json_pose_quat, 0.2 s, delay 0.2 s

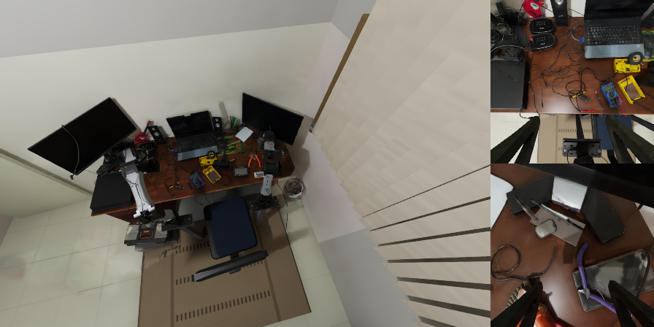R 435 -446 67, 45 -18 -87, -39 -92 -1, 92. L 275 358 319, 51 2 -86, 2 -100 -2, 92. Camera -348 -103 1239, 50 -10 -86, -21 -98 -1
{"right": {"position": [0.435, -0.446, 0.067], "rotation": [0.043, 0.948, -0.195, 0.247], "gripper": 0.092}, "left": {"position": [0.275, 0.358, 0.319], "rotation": [0.010, -0.965, -0.007, -0.262], "gripper": 0.092}}

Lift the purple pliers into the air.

{"right": {"position": [0.436, -0.450, 0.064], "rotation": [0.047, 0.947, -0.202, 0.247]}}
